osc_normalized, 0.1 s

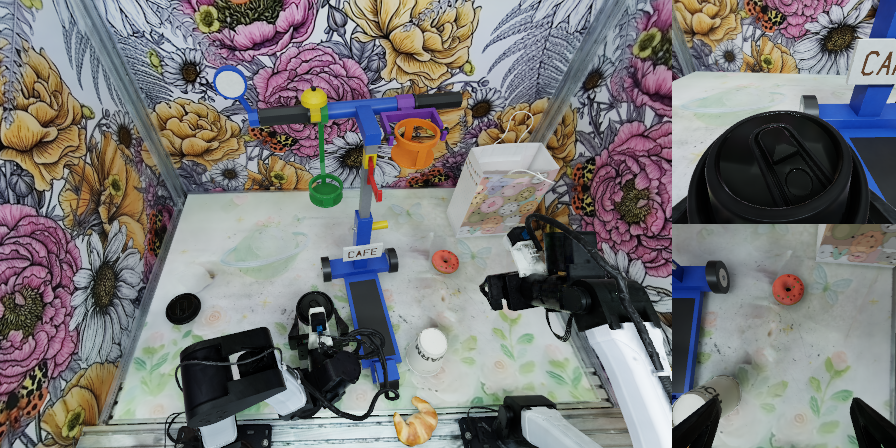R 234 -292 236, 56 9 -82, 15 -99 0, 94. L 247 108 83, 98 13 -13, 13 -99 -1, 91. Camera -109 72 860, 64 -2 -77, -3 -100 0

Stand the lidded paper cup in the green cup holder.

[0.000, 0.000, 0.000, 0.000, 0.000, 0.000, -0.99, 0.000, 0.000, 0.000, 0.000, 0.000, 0.000, -0.94]
